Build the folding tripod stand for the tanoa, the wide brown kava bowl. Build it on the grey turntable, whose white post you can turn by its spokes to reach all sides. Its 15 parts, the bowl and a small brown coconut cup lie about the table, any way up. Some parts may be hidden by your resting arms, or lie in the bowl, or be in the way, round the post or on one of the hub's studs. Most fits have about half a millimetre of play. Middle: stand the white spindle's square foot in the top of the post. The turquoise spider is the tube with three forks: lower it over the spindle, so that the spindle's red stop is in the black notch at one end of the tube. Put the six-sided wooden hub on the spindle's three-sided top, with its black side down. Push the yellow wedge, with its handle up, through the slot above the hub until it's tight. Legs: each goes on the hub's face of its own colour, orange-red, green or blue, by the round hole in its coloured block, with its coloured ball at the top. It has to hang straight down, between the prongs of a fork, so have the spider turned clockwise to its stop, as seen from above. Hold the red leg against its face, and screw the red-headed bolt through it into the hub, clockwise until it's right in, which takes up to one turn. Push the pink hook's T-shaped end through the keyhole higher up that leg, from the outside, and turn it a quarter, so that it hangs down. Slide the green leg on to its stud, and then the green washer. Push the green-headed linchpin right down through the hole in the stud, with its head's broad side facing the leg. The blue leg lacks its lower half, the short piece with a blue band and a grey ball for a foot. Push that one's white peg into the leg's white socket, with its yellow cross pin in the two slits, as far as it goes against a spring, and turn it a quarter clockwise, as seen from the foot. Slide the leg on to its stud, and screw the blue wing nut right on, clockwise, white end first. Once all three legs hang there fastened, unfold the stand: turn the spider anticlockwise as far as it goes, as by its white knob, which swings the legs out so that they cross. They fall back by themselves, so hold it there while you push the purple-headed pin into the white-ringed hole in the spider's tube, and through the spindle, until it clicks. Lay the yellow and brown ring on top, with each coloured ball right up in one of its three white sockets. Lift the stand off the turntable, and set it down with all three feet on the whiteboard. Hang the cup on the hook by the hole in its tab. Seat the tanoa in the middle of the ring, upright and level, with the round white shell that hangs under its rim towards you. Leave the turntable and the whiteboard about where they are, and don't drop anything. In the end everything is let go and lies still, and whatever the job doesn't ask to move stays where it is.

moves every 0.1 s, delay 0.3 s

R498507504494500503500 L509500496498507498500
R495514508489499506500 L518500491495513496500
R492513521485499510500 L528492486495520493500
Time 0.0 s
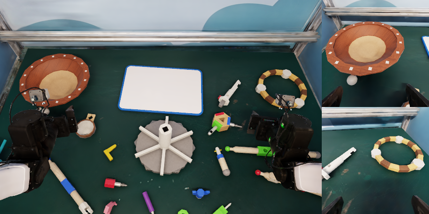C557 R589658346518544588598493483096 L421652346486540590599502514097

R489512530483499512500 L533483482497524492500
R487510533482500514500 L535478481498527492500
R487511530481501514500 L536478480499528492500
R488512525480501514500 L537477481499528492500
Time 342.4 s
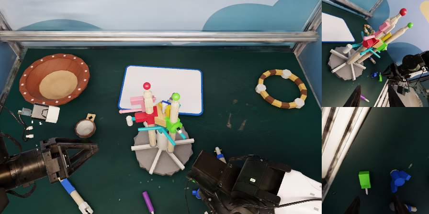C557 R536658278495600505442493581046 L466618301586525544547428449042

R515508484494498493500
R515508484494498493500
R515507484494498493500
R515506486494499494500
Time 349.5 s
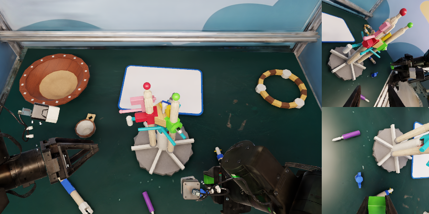C557 R528635290457581540502457590021 L466618301586525544547428449042

R483449526510516533490
R484450525510515534490
R485449524509514535490
R486447524509514536490
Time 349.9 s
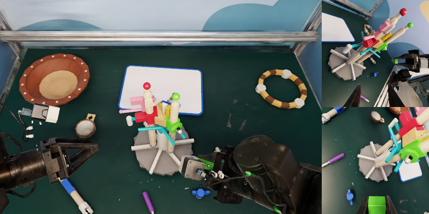C557 R524625296446567552526454585021 L466618301586525544547428449042

R487444524510513536490
R488443523510513537490
R490443522510512537490
R491443522510511538490
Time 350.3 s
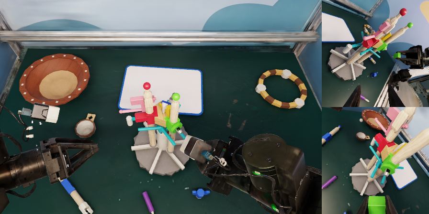C557 R520618301439550562547460579021 L466618301586525544547428449042

R491445521509510538490
R493447520509509537490
R495450518509508535490
R497452516509507533490
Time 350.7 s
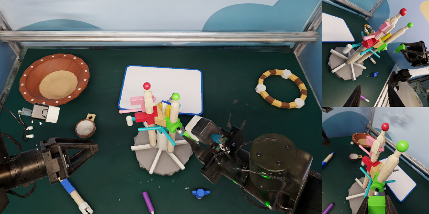C557 R516609306436531570564472571021 L466618301586525544547428449042

R498458514508506530490
R500462512508505527490
R502469509507504522490
R503474507507504518490
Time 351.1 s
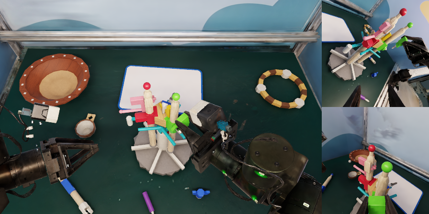C557 R512604311435514575574487566021 L466618301586525544547428449042

R504482504507503514490
R505488503506502512490
R506491501506502510490
R505485501506501509490
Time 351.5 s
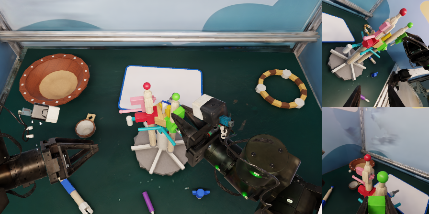C557 R510603314436505577577495564021 L466618301586525544547428449042

R505482501506501509490
R505482501505501509490
R505487501505501508490
R505490501504501507490
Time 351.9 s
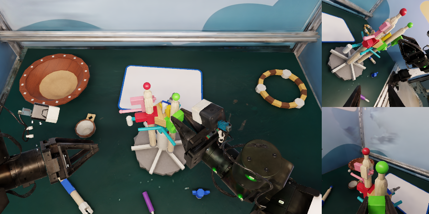C557 R510606314437504577577496564021 L466618301586525544547428449042

R505491501504501507490
R505487501505501507490
R505487501504501507490
R505487501504501506490
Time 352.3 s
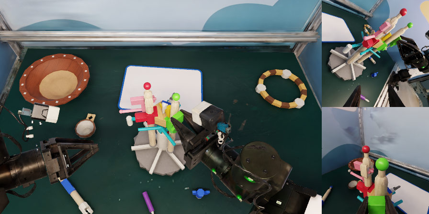C557 R510608314437504577577497563021 L466618301586525544547428449042

R505487501504501506490
R505487501504501506490
R505486501504501505490
R504487501503501505490
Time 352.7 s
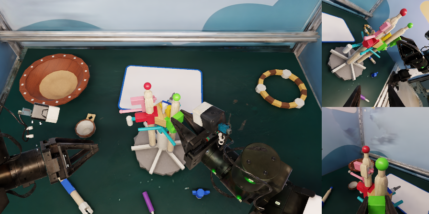C557 R510608314437503577577497563021 L466618301586525544547428449042

R503488500503501504490
R502489499503500504490
R502491499502500503490
R501493499
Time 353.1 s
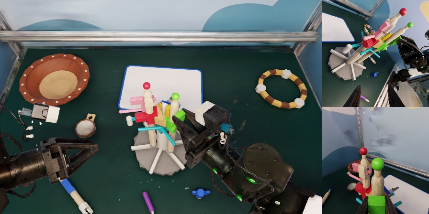C557 R511607315437501578578498563021 L466618301586525544547428449042

R500496499
hold
hold
hold
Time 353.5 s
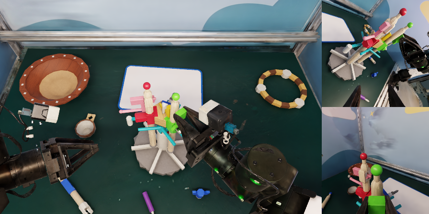C557 R512605315438497578578499562021 L466618301586525544547428449042

R499504500
R499507499499500499490
R499509499
R499509500
R499508500
R499506500
R499506501
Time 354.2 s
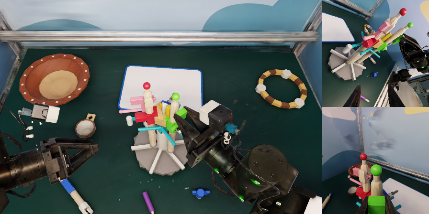C557 R512605315438497578578499562021 L466618301586525544547428449042

R499506500
R499506500
R499506500
R498505500
R498503500
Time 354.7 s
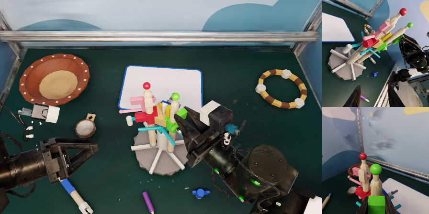C557 R512605315438496578578499562021 L466618301586525544547428449042

hold
hold
hold
R500501499
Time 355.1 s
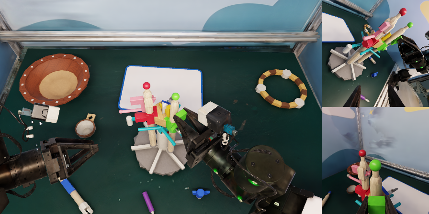C557 R512607315438498579579499562021 L466618301586525544547428449042

R500502499
R500505500
R500507501
R500508501499500499490
R500507501
R501503501
